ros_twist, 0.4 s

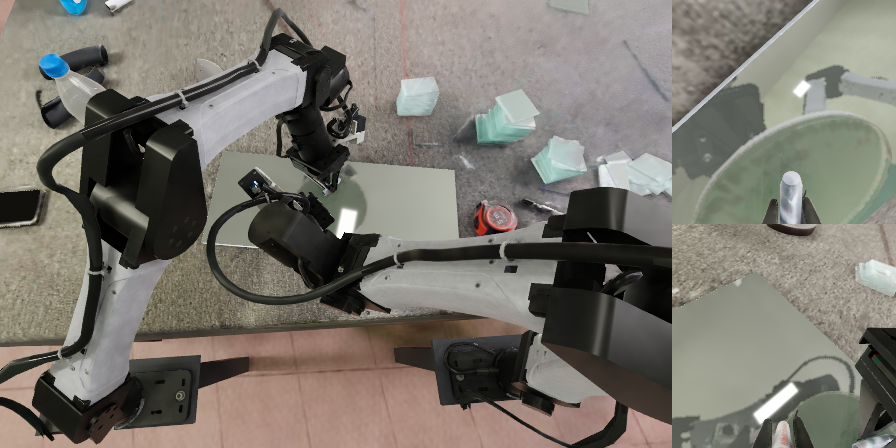R 288 54 71, 77 33 -54, 54 -79 29, 10. L 343 -28 26, -28 -26 -92, -65 -66 38, 12. Camera 57 -6 571, 35 -5 -93, -6 -100 3

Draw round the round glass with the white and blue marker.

right_twist: {linear: {x: 0.030, y: -0.005, z: -0.007}, angular: {x: -0.06, y: -0.07, z: -0.03}}
right_gripper: {position: 0.000}
left_twist: {linear: {x: 0.000, y: 0.000, z: 0.000}, angular: {x: 0.00, y: 0.00, z: 0.00}}
left_gripper: {position: 0.000}
